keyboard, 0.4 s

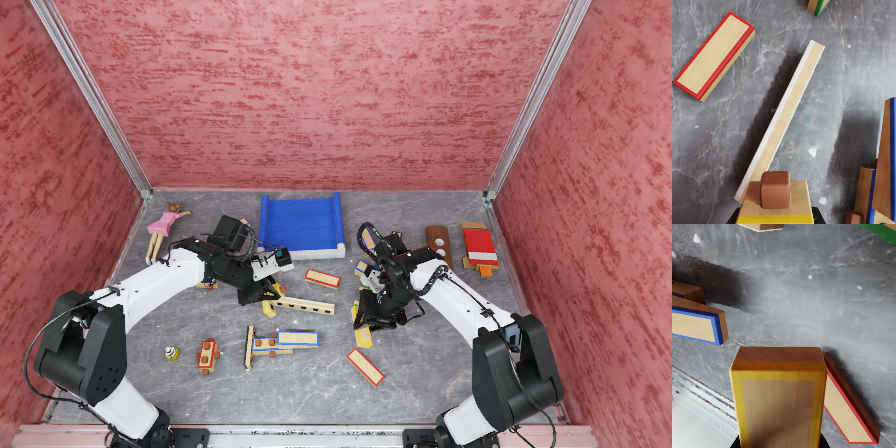R 65 783 349, -48 87 -13, 87 49 7, 30. L -146 781 436, 58 81 10, 27 -8 -96, 31. Camera 893, 0 77 64, 100 0 0

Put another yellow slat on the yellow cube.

R> a30 r25 w18 k3 e1 j13 x30 L> d33 s31 i2 e8 l9 x31
